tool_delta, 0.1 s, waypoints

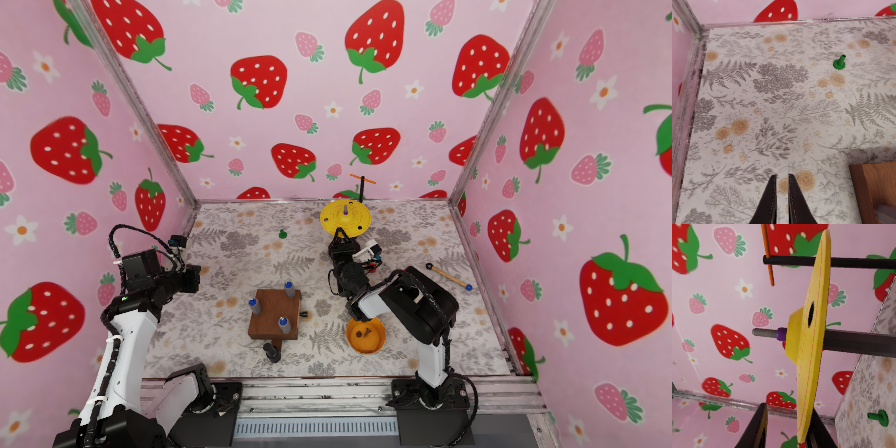R 8 685 530, -12 -14 98, 2 99 15, 28. L -407 693 409, 6 66 75, 100 0 -8, 9. Camera 898, -1 77 64, 100 1 0

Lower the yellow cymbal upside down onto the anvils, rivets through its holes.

R502511504498499498501 L499500500499500500500
